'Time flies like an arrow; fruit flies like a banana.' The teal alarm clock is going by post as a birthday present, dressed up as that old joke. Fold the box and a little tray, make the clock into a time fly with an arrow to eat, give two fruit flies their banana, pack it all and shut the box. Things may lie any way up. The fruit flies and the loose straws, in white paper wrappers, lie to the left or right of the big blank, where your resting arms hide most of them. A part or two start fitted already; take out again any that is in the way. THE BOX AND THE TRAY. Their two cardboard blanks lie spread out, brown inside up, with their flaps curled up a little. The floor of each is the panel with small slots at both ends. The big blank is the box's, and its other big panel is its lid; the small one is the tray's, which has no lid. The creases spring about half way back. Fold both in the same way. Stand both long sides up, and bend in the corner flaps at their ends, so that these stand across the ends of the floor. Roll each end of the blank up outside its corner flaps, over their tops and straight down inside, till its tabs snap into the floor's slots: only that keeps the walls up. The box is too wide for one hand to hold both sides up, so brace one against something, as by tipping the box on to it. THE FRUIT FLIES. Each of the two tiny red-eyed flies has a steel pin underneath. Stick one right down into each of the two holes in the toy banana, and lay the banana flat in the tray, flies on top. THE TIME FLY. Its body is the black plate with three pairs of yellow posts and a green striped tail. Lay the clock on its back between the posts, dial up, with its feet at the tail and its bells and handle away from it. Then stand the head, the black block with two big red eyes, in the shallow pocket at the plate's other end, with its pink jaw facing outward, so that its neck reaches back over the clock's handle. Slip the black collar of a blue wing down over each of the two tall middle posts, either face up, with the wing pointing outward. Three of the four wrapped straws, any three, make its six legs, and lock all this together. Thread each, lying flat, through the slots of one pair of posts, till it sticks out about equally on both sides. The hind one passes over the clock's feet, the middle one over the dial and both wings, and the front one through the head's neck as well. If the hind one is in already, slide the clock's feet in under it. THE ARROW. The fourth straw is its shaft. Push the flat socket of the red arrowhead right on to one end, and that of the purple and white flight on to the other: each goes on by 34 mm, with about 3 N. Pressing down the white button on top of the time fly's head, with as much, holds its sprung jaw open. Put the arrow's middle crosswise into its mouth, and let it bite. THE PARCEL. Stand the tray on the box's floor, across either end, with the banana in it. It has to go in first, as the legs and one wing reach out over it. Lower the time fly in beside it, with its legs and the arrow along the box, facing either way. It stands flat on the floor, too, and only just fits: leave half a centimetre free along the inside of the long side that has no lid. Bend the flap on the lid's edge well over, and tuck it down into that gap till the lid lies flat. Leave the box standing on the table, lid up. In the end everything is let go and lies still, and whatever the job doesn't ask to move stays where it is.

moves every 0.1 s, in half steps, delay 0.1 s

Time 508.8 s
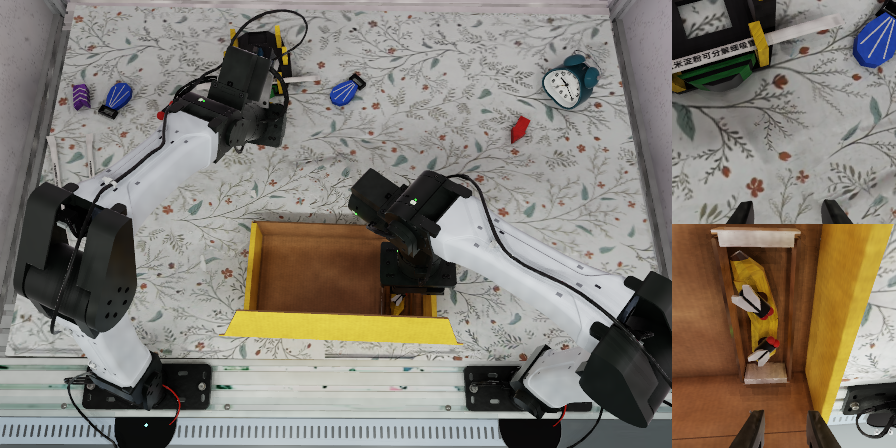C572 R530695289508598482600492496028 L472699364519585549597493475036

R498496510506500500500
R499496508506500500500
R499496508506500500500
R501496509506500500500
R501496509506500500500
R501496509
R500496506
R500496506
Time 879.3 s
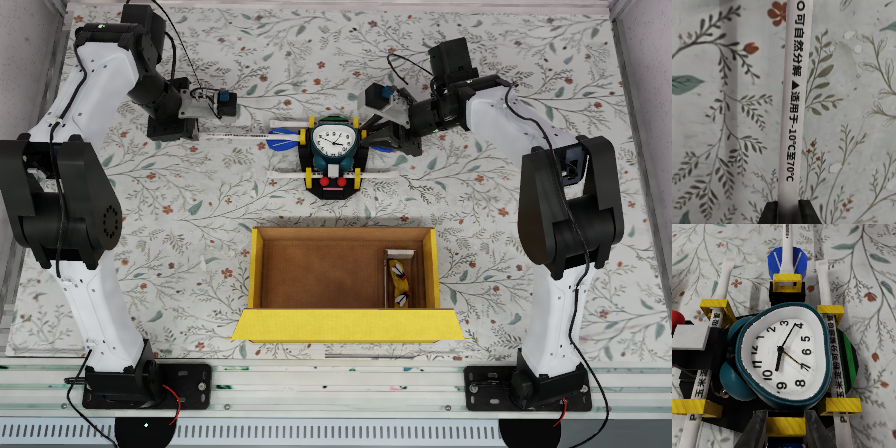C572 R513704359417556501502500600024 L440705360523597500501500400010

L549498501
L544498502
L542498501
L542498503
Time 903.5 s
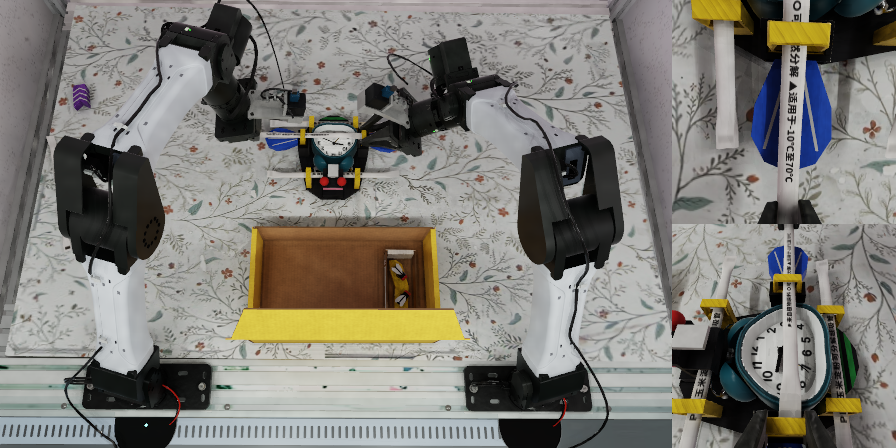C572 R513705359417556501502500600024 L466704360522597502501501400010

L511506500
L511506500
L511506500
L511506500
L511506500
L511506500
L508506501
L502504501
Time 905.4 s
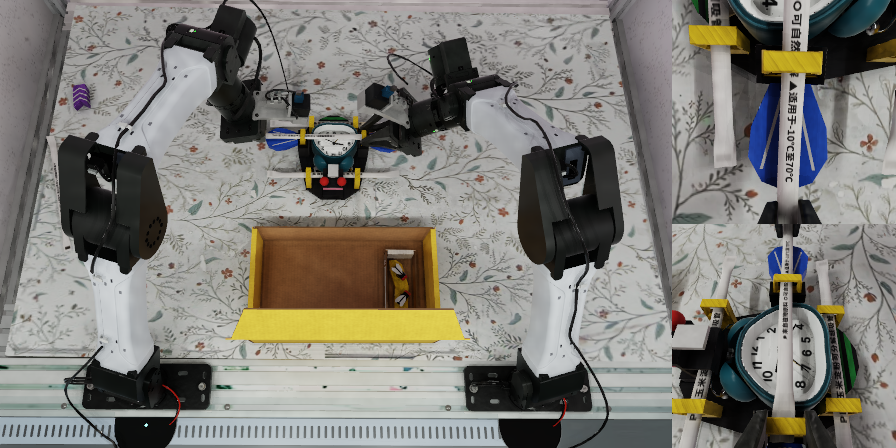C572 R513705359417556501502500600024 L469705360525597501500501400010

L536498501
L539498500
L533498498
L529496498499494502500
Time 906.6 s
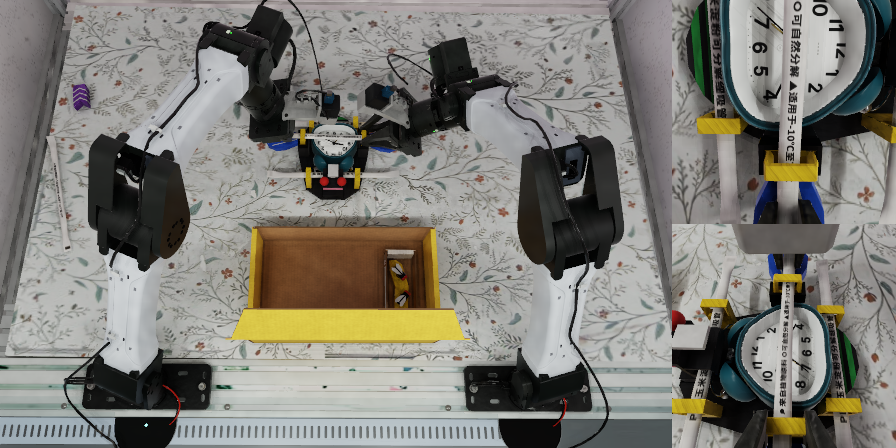C572 R513705359417556501502500600024 L481705360525597501498501400010

hold
hold
hold
hold
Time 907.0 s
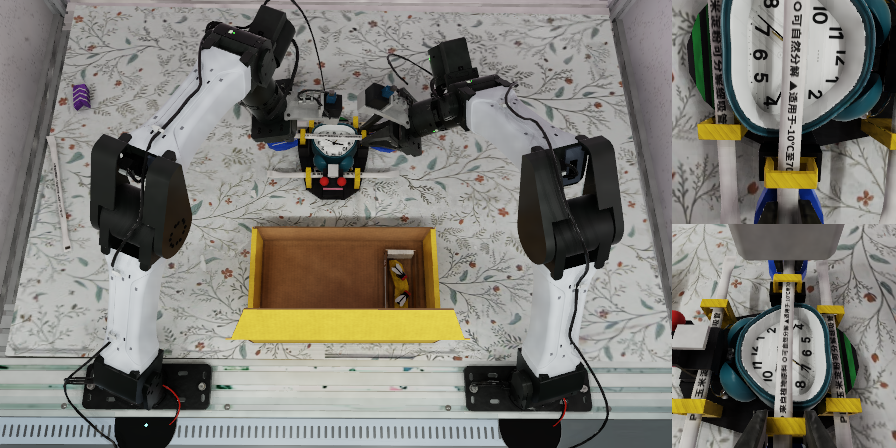C572 R513705359417556501502500600024 L481705360525597501499501400010

hold
hold
hold
hold
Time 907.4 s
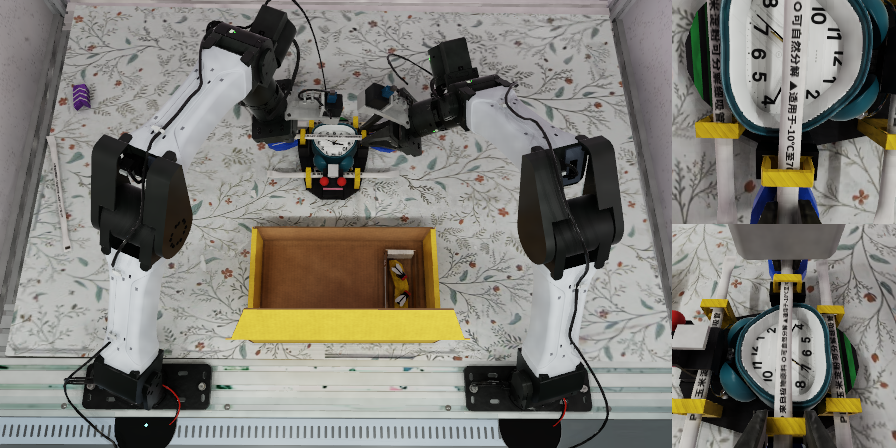C572 R513705359417556501502500600024 L481705359525597500500500400010

hold
hold
L501500503502500501514
hold
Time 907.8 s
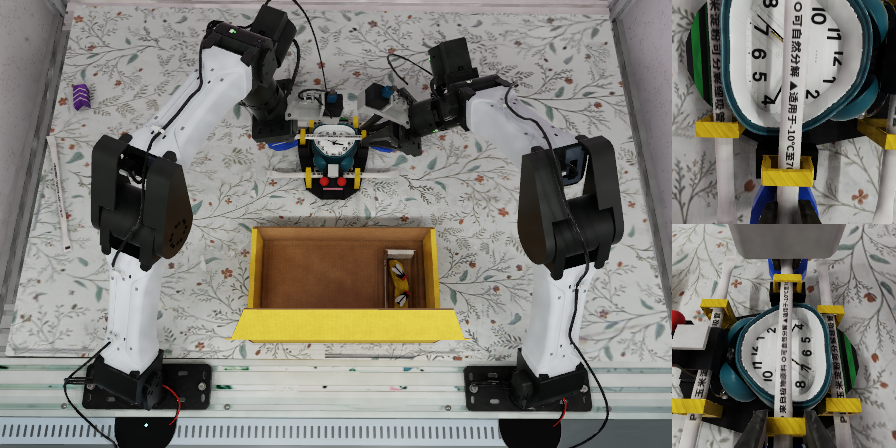C572 R513705359417556501502500600024 L481705359525597500500500400013

L499500502502500501496
L499502502502500501488
L497502503502500501493
hold
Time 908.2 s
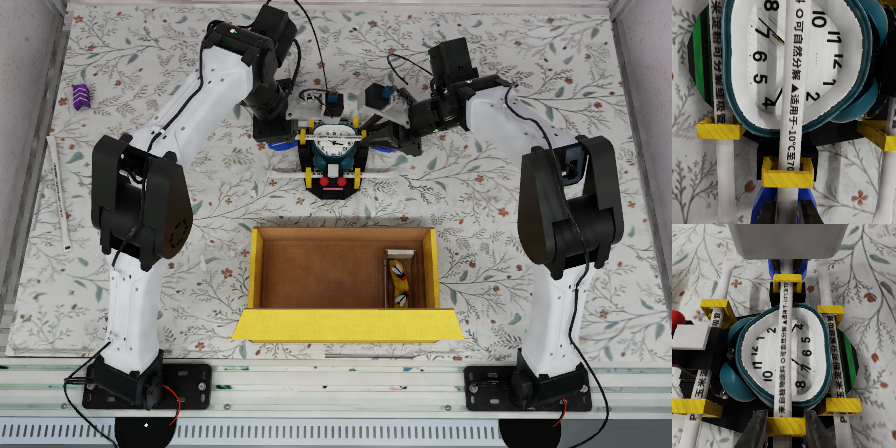C572 R513705359417556501502500600024 L482704359525597500501500400012

hold
hold
L497502501502500501511
L497502501502500501511
L498502499499500502506
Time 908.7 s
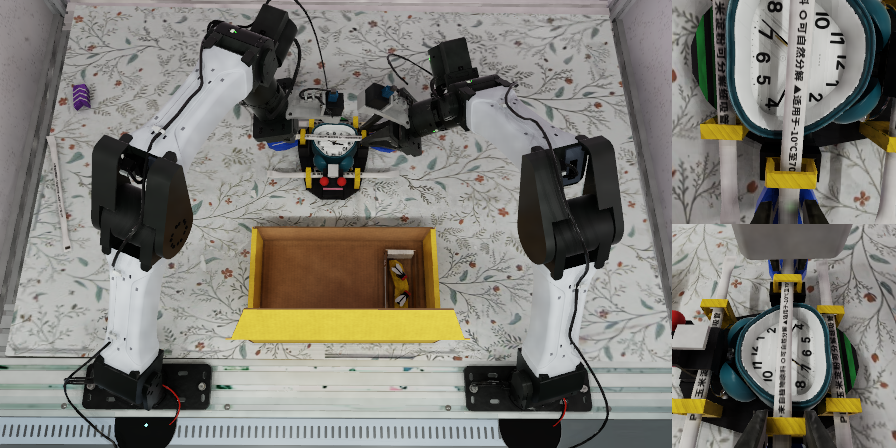C572 R513705359417556501502500600024 L482704360525597501501501400016

L497502497
L497502497
L497502497
L497502497
L497502497
L497502497
L497502497
L497502497
hold
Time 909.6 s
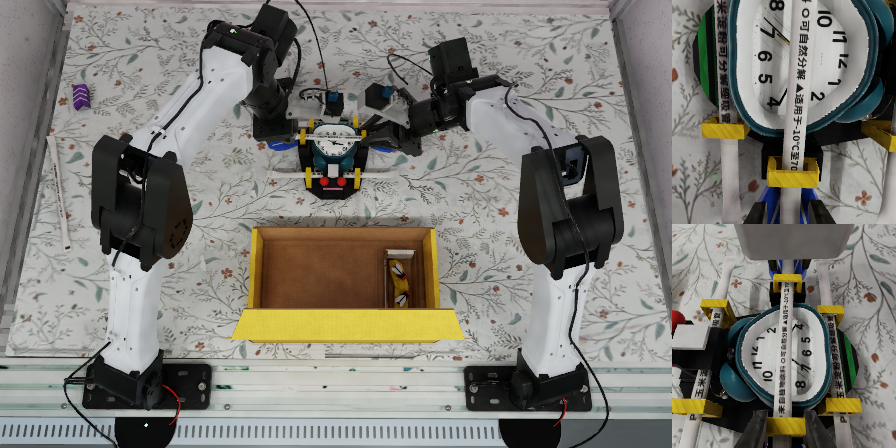C572 R513705359417556501502500600024 L482704360524597501501501400022

hold
hold
R500500500500500500514 L500486500503502499500
L501470503508502497500
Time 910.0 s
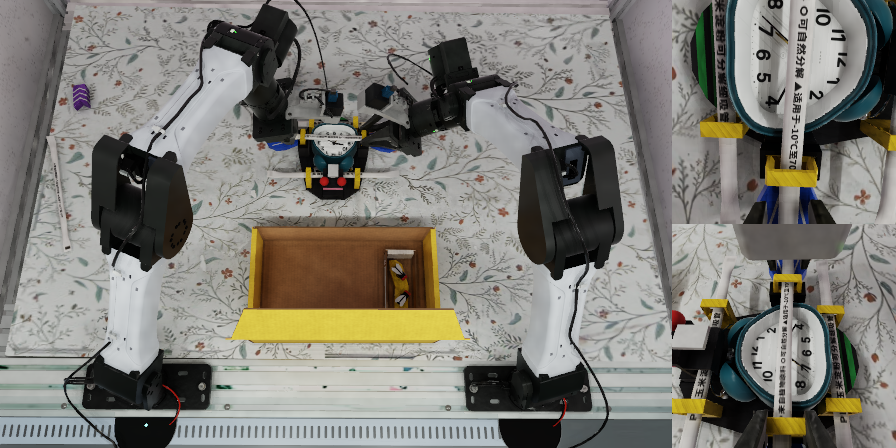C572 R513705359417556501502500600025 L481704360524597501501501400022

R500500500500500500518 L500456504510502495500
R499500502502500501509 L502442505513500494500
R521478501502500501505 L496408505513500494500
R540456502 L492376505514502492500
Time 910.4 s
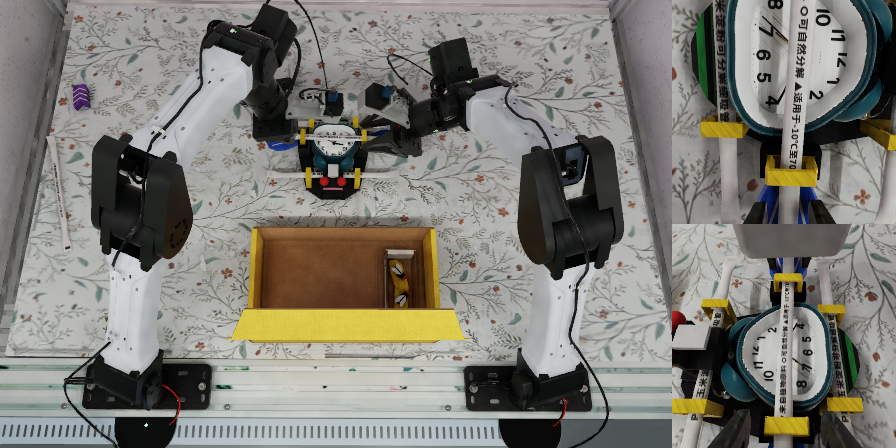C572 R513705359417556501502501600044 L481704360524597501501501400022

R546434502 L462384505513502494500
R539410504507498503500 L433416496508502495500
R525396501513494505500 L408454489
R517400500510500502500 L402480488
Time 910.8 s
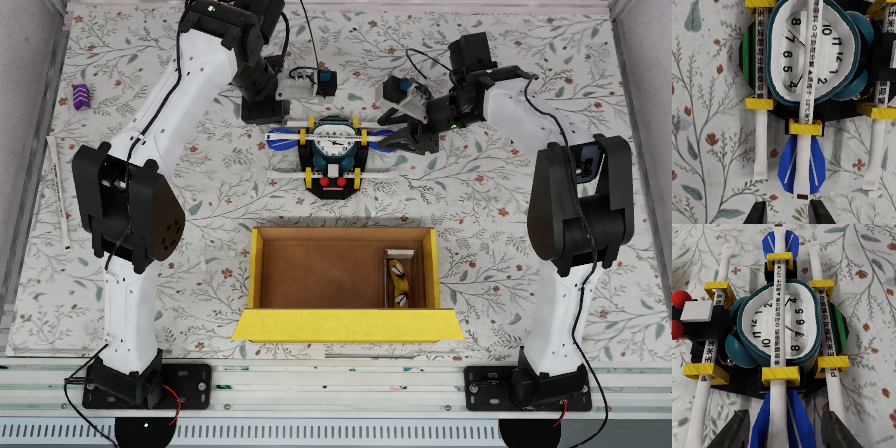C572 R521702360418558501505506600045 L477691362526596507502507400022

R517412500507508498500 L410492489503506497500
R523426502502518494500 L417494488504508495500
R518442505503516493500 L449484494508510495500
R523458507500520489500 L448480502512508492500
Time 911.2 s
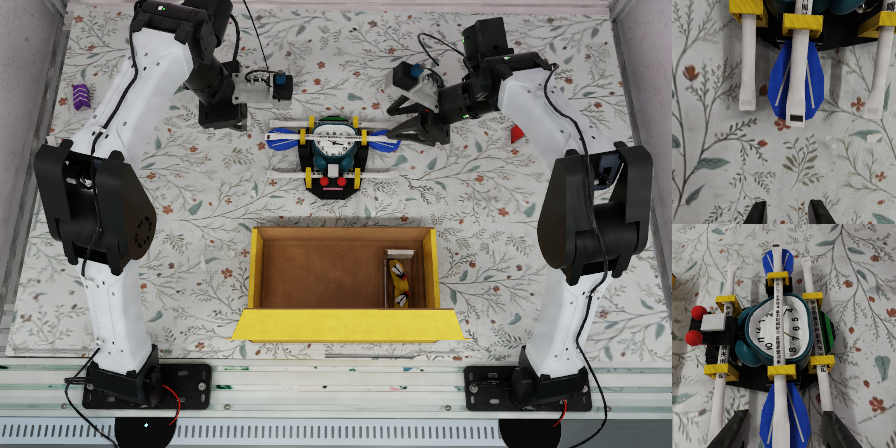C572 R523694360419559503508506600045 L462694360523597503504502400022

R527474508497522486500 L442484501514508492500
R531480508495526485500 L430488497512508492500
R541480511494534483500 L447482499511506493500
R546478513493540478500 L475476503511508493500
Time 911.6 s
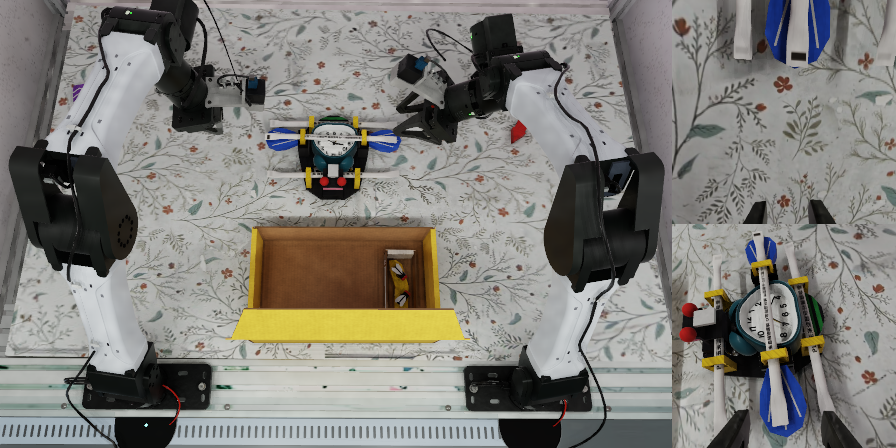C572 R527694361424565509521511597045 L450696360524597503504502400022

R550476519494544476500 L502472501511510493500
R553476524496546477500 L511472498511510493500
R555480525496548477500 L511472498509508493500
R557484524498550478500 L512472496509506493500
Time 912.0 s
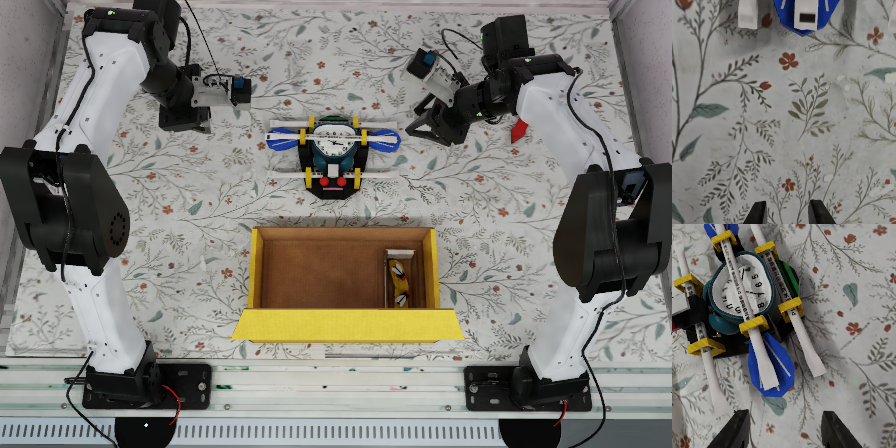C572 R534694361433573516539516591045 L446697361524597504503503400022

R559482525500552478500 L512472496509506493500
R559480525501552479500 L512472496509504493500
R560476529505554482500 L512472496509504493500
R560474529506554483500 L512472496509506493500
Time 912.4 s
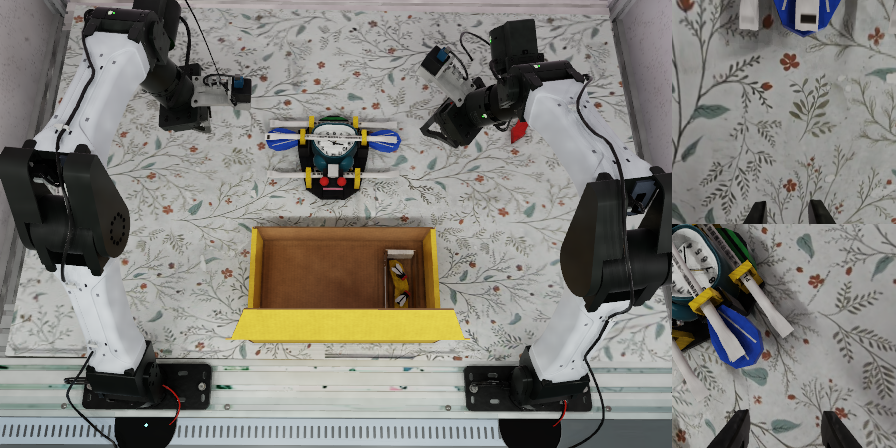C572 R543697362449582525563517575045 L447697361524597504503503400022

R562474528510556485500 L510472495509504493500
R561472530512556485500 L511472493507504494500
R561472530513556483500 L511472493507506494500
R563470532515556484500 L511472493507504494500
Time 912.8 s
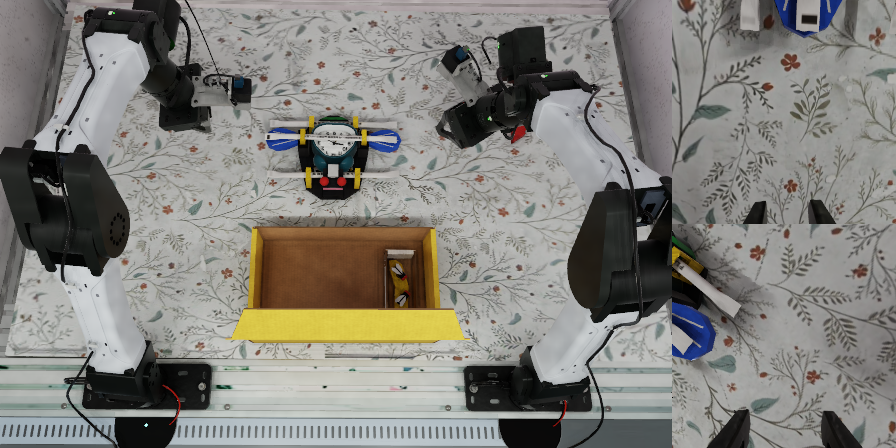C572 R551700363464587533582513556045 L447697361524597504503504400022

R563470530516556485500 L510472495509504493500
R566470529518558487500 L511472498509504493500
R566466529519558488500 L510472495508504495500
R565464531523558490500 L510472495507504494500
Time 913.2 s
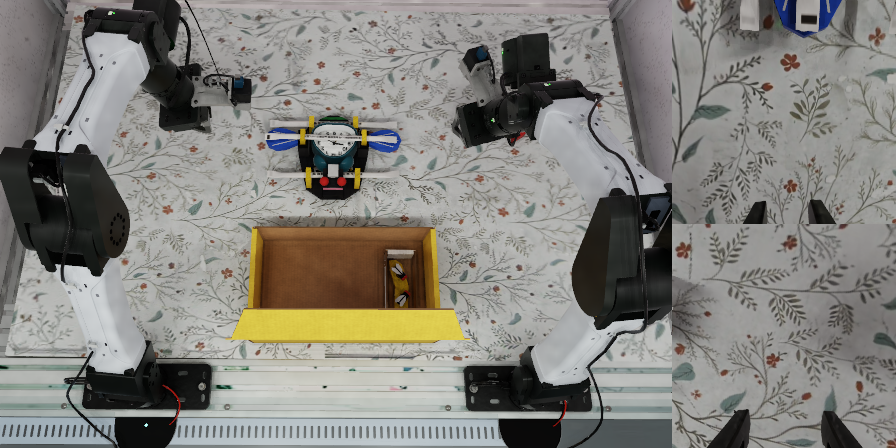C572 R559702363480590539594507532045 L447697361524597504503504400022

R564464529526558488500 L510472495507504494500
R564462529528558489500 L510472495507504494500
R564462529530558490500 L510472495509504493500
R566458529531558491500 L511472498509504493500
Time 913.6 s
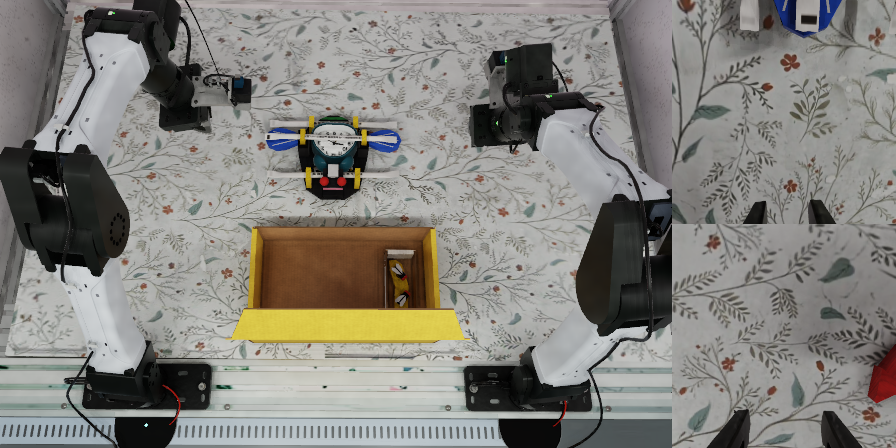C572 R567704363495590544600502506045 L447697361524597504503504400022

R567458527533558491500 L510474495507504494500
R568458528535558492500 L508480497506504496500
R568460528536558490500 L508484497506504496500
R565462527536556490500 L508484497506504496500
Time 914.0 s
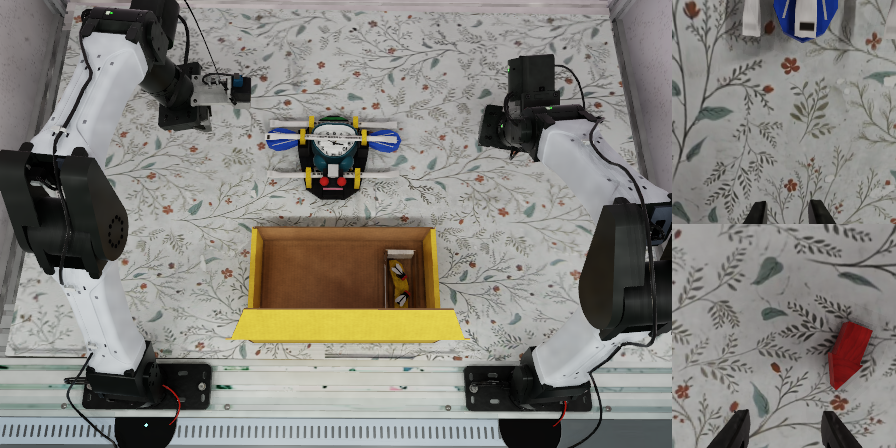C572 R575706363511587548598499480045 L447695361525597505502505400022

R551458528531542491500 L508484497506504496500
R541464526529534492500 L508484497506504496500
R532470527526526493500 L508484497504504495500
R528478521522522493500 L506484496503504497500
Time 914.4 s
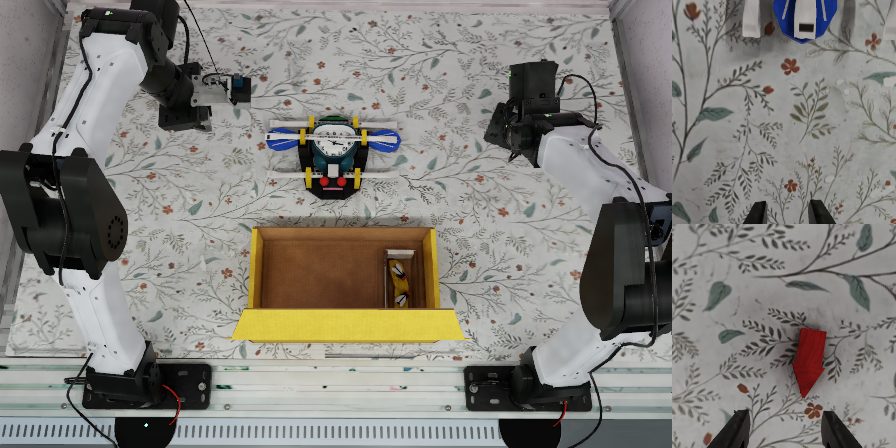C572 R581706364522583550592499462045 L447695361526596506502505400022

R526484521520518493500 L505490498
R525486520518516492500 L503494499
R525490520516516491500 L503494499
R523494519515514493500 L503494499
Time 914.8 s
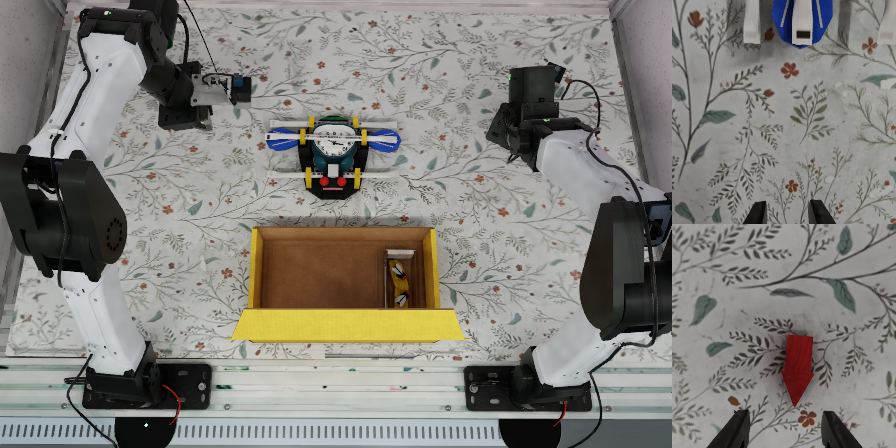C572 R583707364526582552590500456045 L448694361526596506501506400022

R521494519515514493500 L501494498
R519490518514510492500 L503494499
R516484519514508492500 L503494499
R514480518514506492500 L501494498
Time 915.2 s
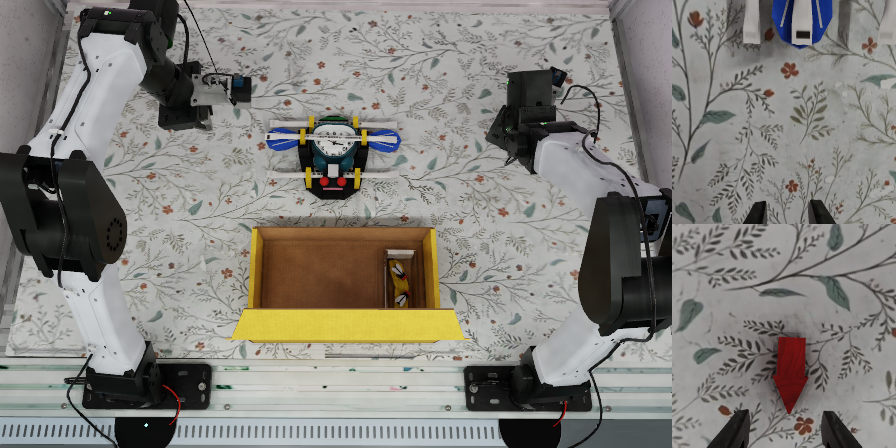C572 R584709365529581552587500452045 L448694361526596506501506400022

R513480518511506493500 L501494498
R513480516511506493500 L503494499
R513480516511504493500 L501494498
R513480516511504493500 L501494498
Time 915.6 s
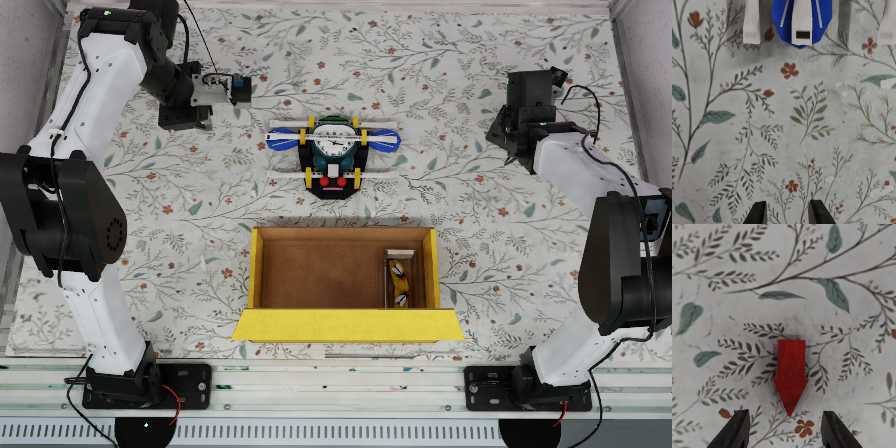C572 R584709365529580552587500451045 L448694361526596506501506400022

R513480516511504493500 L501494498
R511480515511504493500 L501494498
R511480515511504493500 L501494498
R511480515509504493500 L501494498
R511480515509504493500 L500494500
R511480517511504493500 L500496500
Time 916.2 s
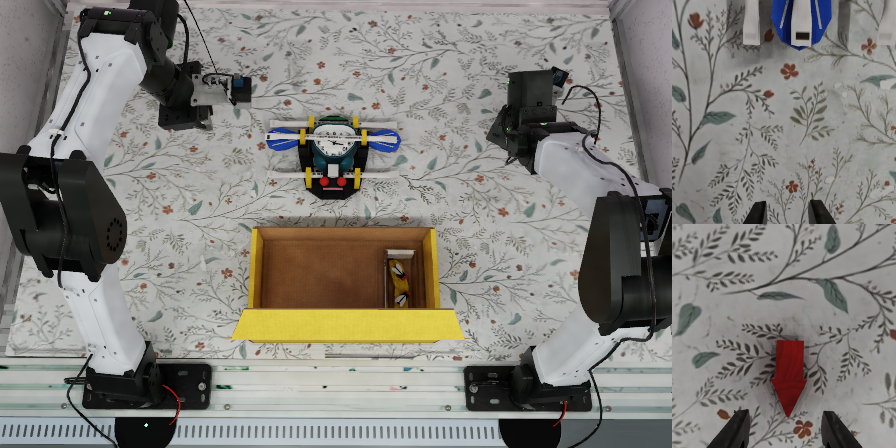C572 R585709365529580552587500451045 L448694361527596506501507400022

R511480515511504493500
R511480517511504493500
R511480515511504493500
R511480515509504493500
R511480515511504493500
R511480517511504493500
R511480515509504493500
R511480515509504493500
R511480517511504493500
R511480517511504493500
R511480515509504493500
R511480517509504493500
R511480517511504493500
R511480515509504493500
R511478517511504493500
R511478515511504493500
R511478517511504493500
R511478517511504493500
R511478515511504493500
R511478517511504493500
R511478517509504493500
R511478517511504493500
R511478517511504493500
R511478515509504493500
R511478517509504493500
R511478517511504493500
R511478517511504493500
R511478517509504493500
R511478517510504491500
R511478517509504493500
R511478517511504493500
R509480516511502493500
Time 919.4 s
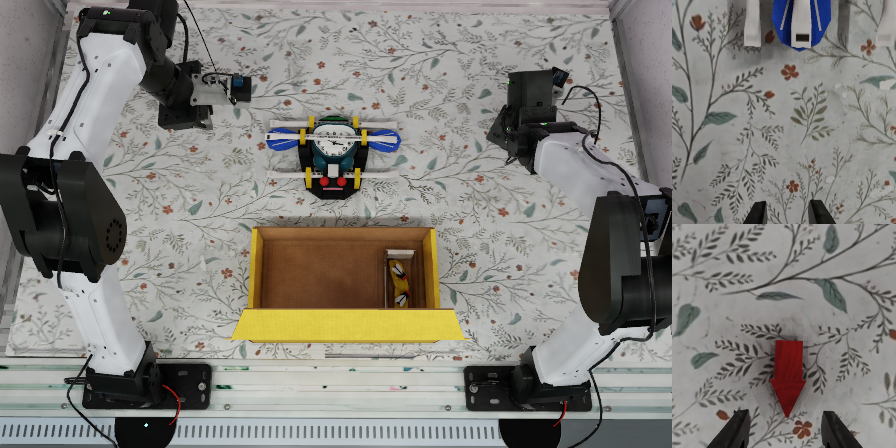C572 R585709365529580552587500450045 L448693361527596507500507400022

R509478516511502493500
R509478516511502493500
R509480516509502493500
R509480516509502493500
R509480516509502493500
R512488519509502493500
R514496520509502493500
R513502522508502495500
R512498519508502495500
R511498517508502495500
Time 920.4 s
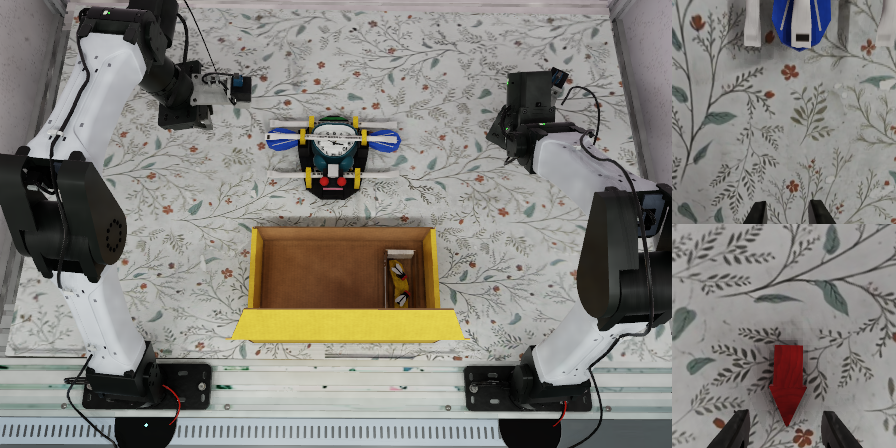C572 R586711366530580552586500450045 L448693361527596507500507400022

R510498519508502495500
R511502517508500495500
R511506515507500494500
R511500515507500494500
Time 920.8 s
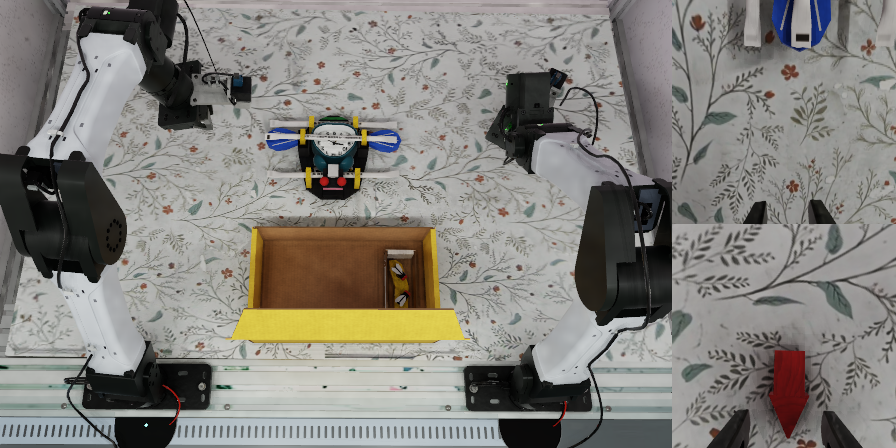C572 R586713367530580552586501449045 L448693361527596507500507400022

R510494514507500494500
R508490514508500495500
R508488514508500495500
R507488511507500494500
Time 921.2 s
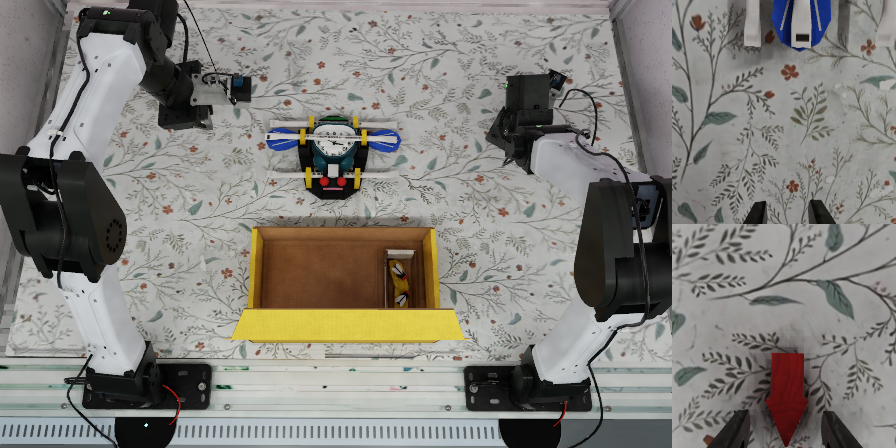C572 R586714367530579553586501449045 L448693361527596507500507400022

R507488511506500496500
R507488509506500496500
R507488509506500496500
R507490509506500496500
R507488511506500496500
R505490510506500496500
R505490510506500496500
R505490510506500496500
R505490508506500496500
R505490510506500496500
R505490508504500495500
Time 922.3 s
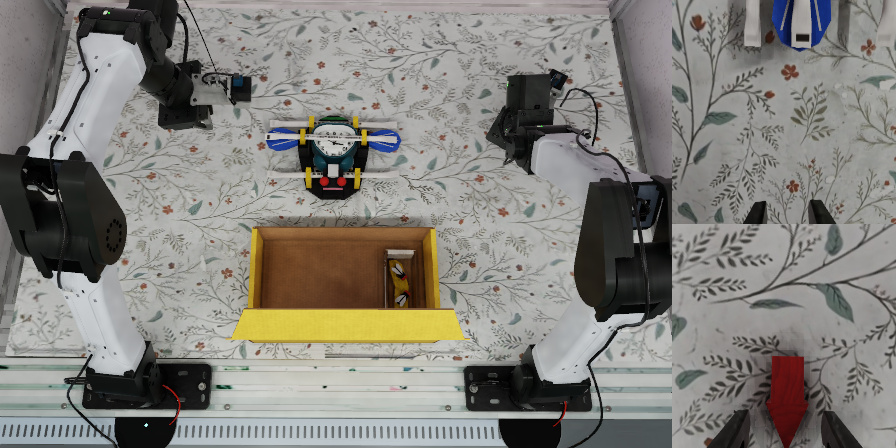C572 R587714367530579553586501449045 L448693361527596507500507400022

R506492507504500495500
R506492507504500495500
R506490507504500495500
R506492507504500495500
R506492507504500495500
R506492507504500495500
R506492507504500495500
R506492507504500495500
R504492506
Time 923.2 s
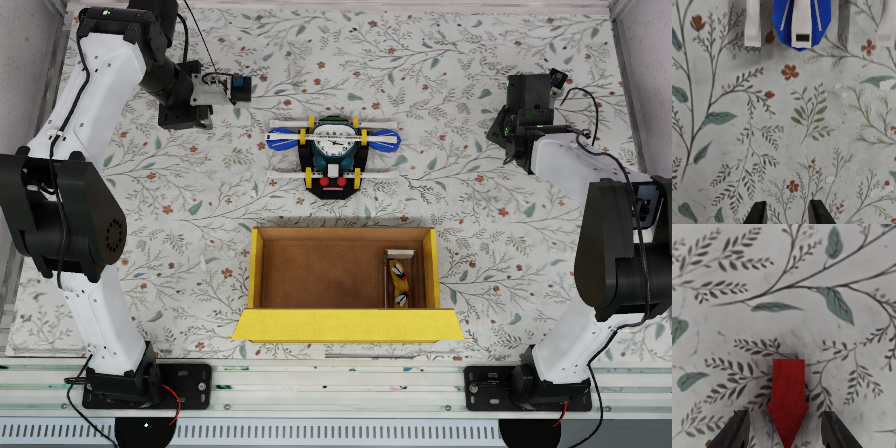C572 R587713368531578554586501449045 L448693361527596507500507400022

R503494503
R502496501
hold
hold
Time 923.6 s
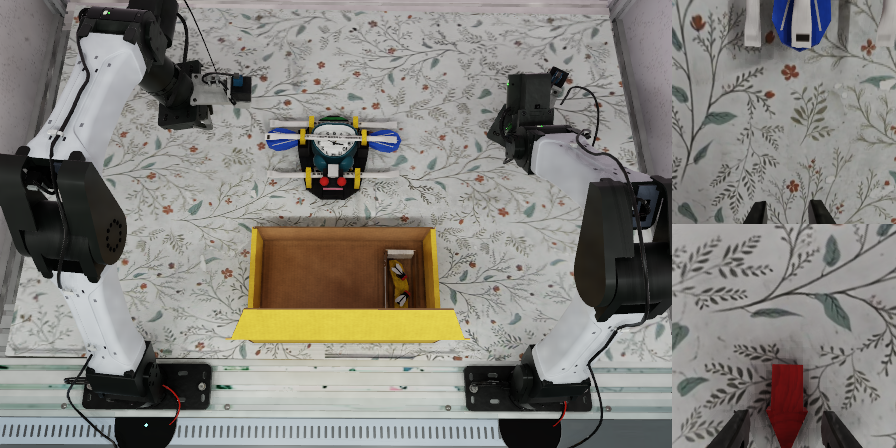C572 R587713369532577555586500449045 L448693361527596507500507400022

R504506506
R507512511
R508518514
R507516515
R504508517
R503502520
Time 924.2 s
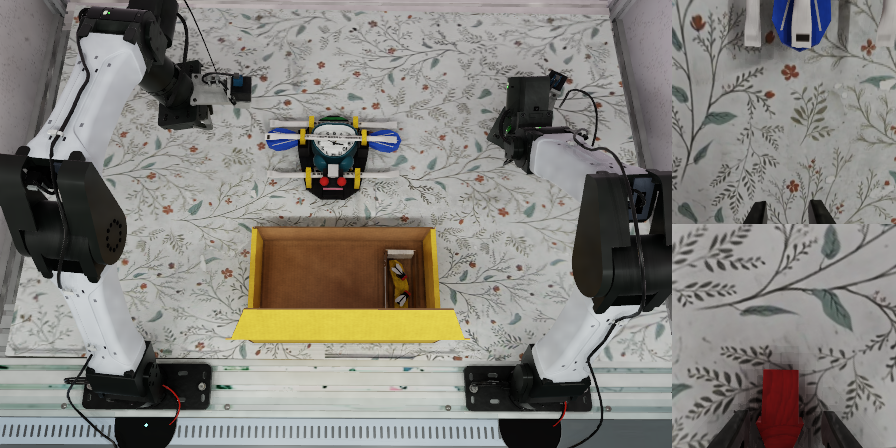C572 R589717369533578553586499449045 L448693361527596507500507400022

R504500523
R503500525
R502496522
R498498516
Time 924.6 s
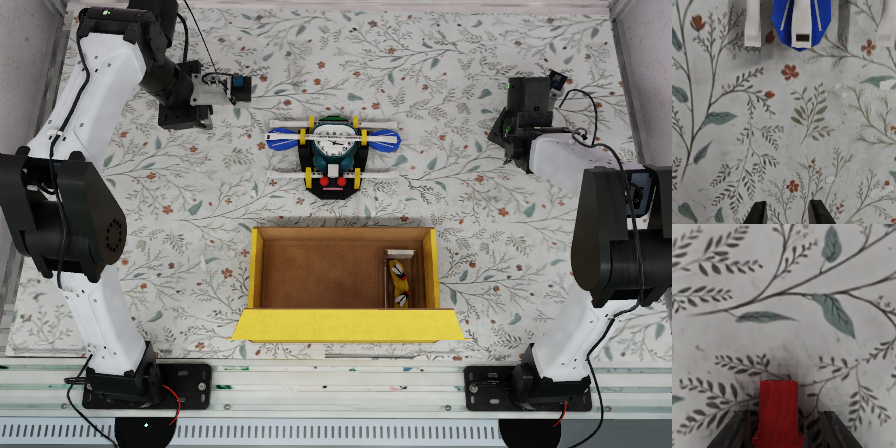C572 R590718370533577554586499449045 L448693361527596507500507400022

R498496512
R496496509
R496498509
R496496509
R496496509
R496496509
R496496509
R496496509
R496498509
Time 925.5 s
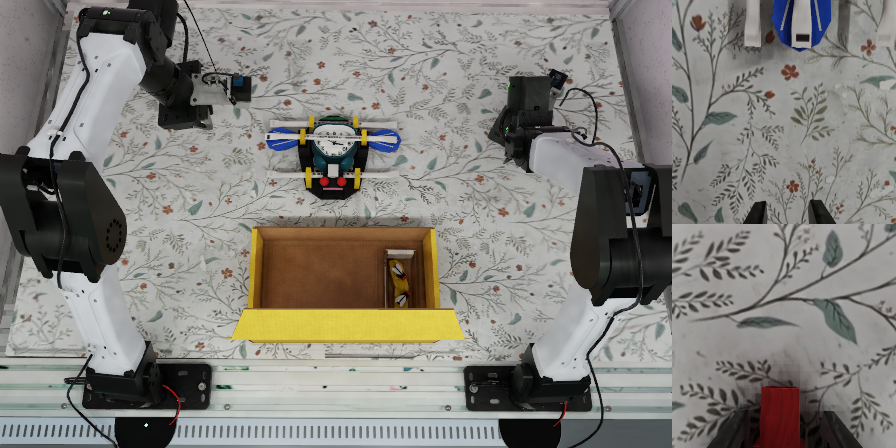C572 R590718371533577554586499449045 L448693361527596507500507400022

R497498507
R497498503
R497498501
R495496502
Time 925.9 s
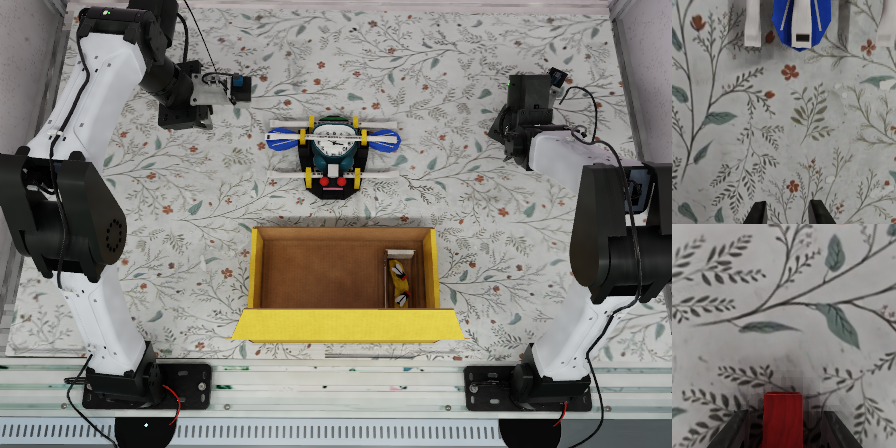C572 R590718372533577555586499449045 L448693361527596507500507400022

R497496503
R497498501
R497498501
R496498500
R495498502
R495498502
R496498500
R495498502
R496498500
R495498502
R496498500
R495498502
R493496502
R490496503
R490496503
R490496503
R493498502
R496500500
hold
hold
R496500500
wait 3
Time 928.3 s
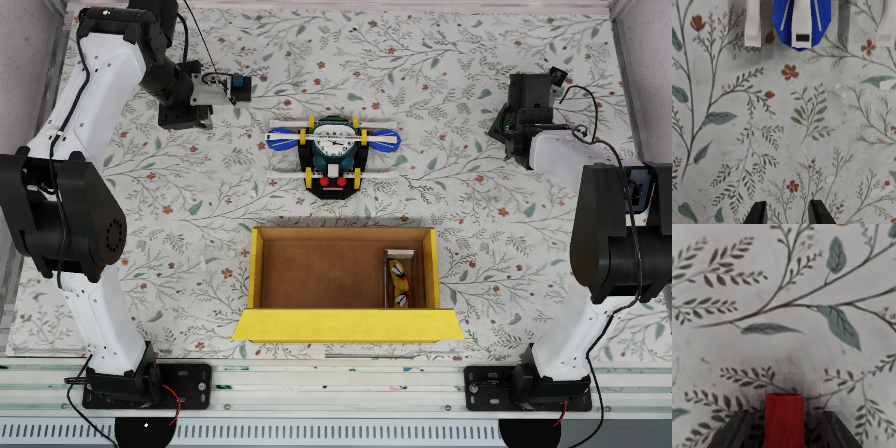C572 R590718372533577555586500449045 L448693361527596507500507400022

hold
R500498500500500500494
R500498500500500500494
R500498500500500500488
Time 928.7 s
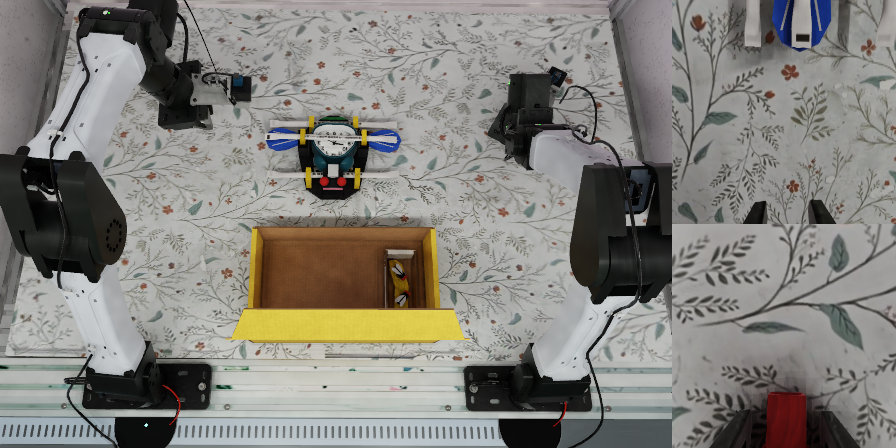C572 R589718372532577555586500449041 L448693361527596507500507400022

R500498500500500500488
R500498500500500500488
R500496500500500500488
R500498500500500500488
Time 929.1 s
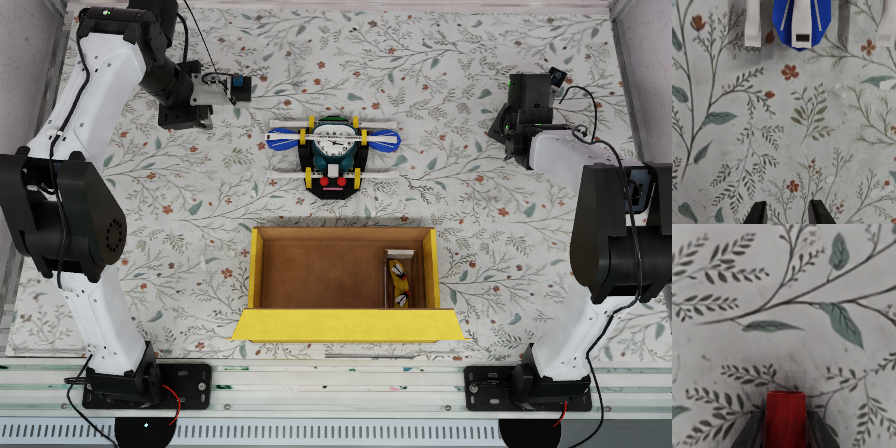C572 R589718372532577555586500449026 L448693361527596507500507400022

R500498500500500500488
R500496500500500500494
R499496502500500500494
R499496502502500501494
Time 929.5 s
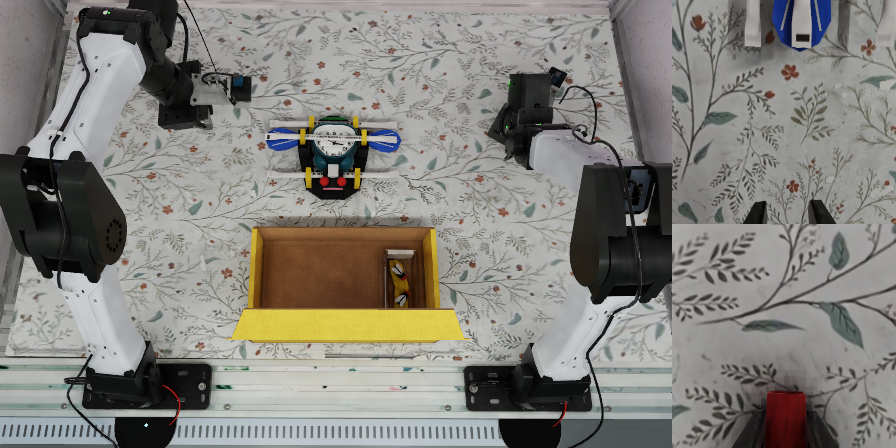C572 R589718372532578554586500449025 L448693361527596507500507400022

R500474506507500498504 L483474494500488500500
R500450511513500499500 L464448487500476500500
R495422507513496499500 L450450481500464500500
R490394505513492499500 L434464477500454500500
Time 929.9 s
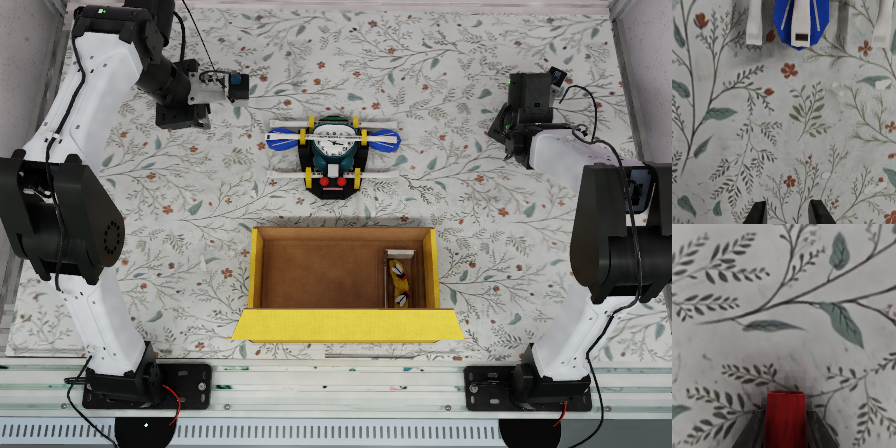C572 R589718372532578554586500449025 L448692360527596507503507400022

R488396504511490500500 L442488478497460501500
R473414492505476498500 L442516474491458501500
R457444473495464496500 L438526478493454502500
R447468454487452495500 L426528476495448502500
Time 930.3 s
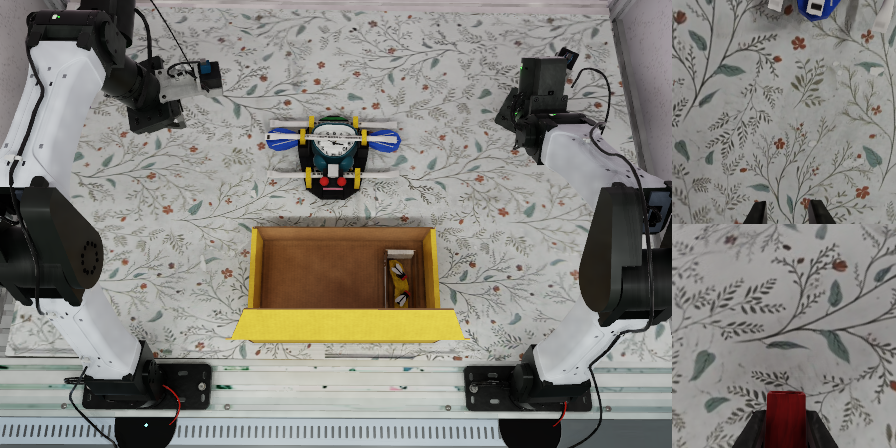C572 R588705373530574560588503453025 L439684357526595514522508403022

R439480447482448495500 L419520478497444503500
R434486443481444495500 L420514480501444503500
R433488445481442495500 L422514479501444503500
R435490441482442495500 L426518474499442502500
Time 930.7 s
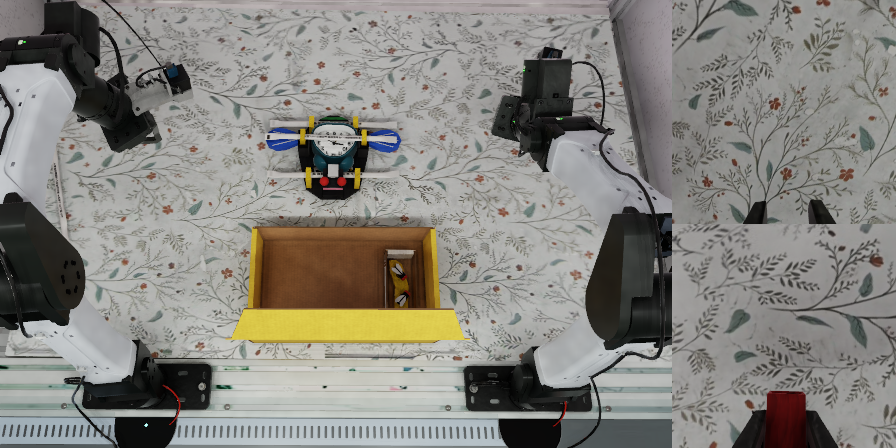C572 R581700367516579560597498476026 L427687351523596518549505413022

R435490439482442495500 L427518472499442502500
R434490437484440496500 L428520471499442502500
R434488437484440496500 L427520468501442503500
R436488433486440497500 L427520468501442503500
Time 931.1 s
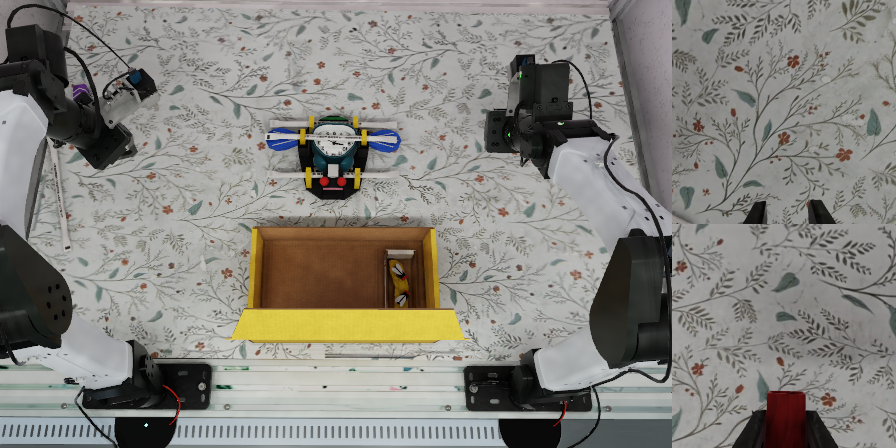C572 R572698360503583555600495503026 L416688345518596523571504429022

R436488431488440498500 L427518466501442503500
R436488427489438500500 L429518467502442501500
R437490425491438501500 L430520465500444500500
R437490425492438503500 L431520463500444500500
